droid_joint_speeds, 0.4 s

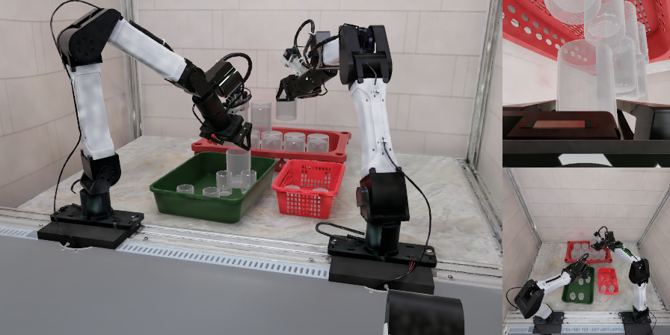R joints 20 124 110 -22 -26 -18, 539 -24 215, 52 66 -53, -79 62 -1, 65. L joints -42 86 52 -19 -14 -16, 314 78 127, 60 -22 -77, 36 93 1, 84. Camera -870 -264 489, 92 23 -33, 24 -97 0

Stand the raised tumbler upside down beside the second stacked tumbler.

[0.00, 0.00, 0.00, 0.00, 0.00, 0.00, 0.42, 0.00, 0.00, 0.00, 0.01, 0.00, 0.00, 0.10]
